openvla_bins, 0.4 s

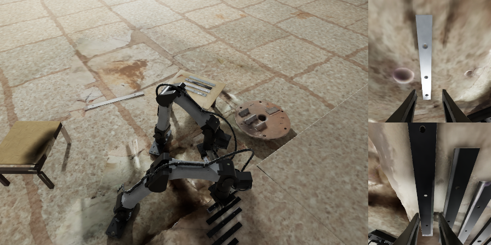R 153 348 1048, -1 71 71, 60 57 -56, 33. L 118 181 1297, -4 68 74, -91 27 -30, 42. Camera 1112, 0 -69 -72

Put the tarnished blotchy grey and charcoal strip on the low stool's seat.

128 112 110 128 129 127 90 128 141 142 127 127 128 116
